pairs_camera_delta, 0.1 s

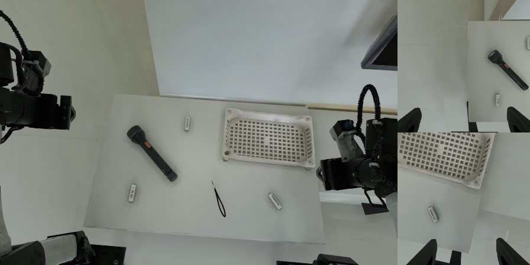R 325 94 725, -8 10 99, 99 -12 10, 66. L -326 -44 657, 1 0 100, 100 7 -1, 94. Camera 874, 2 -46 -89

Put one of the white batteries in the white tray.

R: position x=-18 y=+17 z=+19 rotation rx=+1.0 ry=-1.7 rz=-4.8 grip=-2
